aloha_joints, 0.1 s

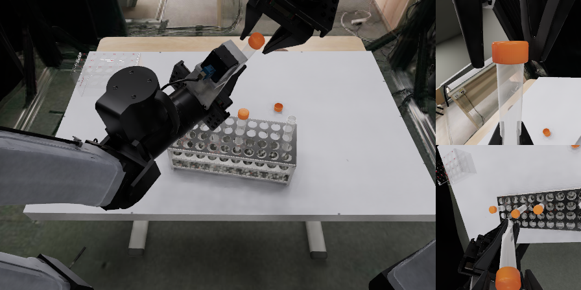R joints 26 94 110 -83 -14 47, 298 -39 303, 24 40 -89, -26 -85 -45, 34. L joints -32 82 23 64 12 27, 323 -13 234, 72 -69 8, -58 -67 -47, 14. Camera -56 14 549, 59 0 -81, 0 -100 0
[-0.560, 1.437, 0.406, 1.116, 0.202, 0.465, 0.15, 0.452, 1.635, 1.919, -1.443, -0.251, 0.819, 0.36]

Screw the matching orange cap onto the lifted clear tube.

[-0.560, 1.437, 0.406, 1.116, 0.202, 0.465, 0.00, 0.454, 1.627, 1.911, -1.434, -0.247, 0.721, 0.36]
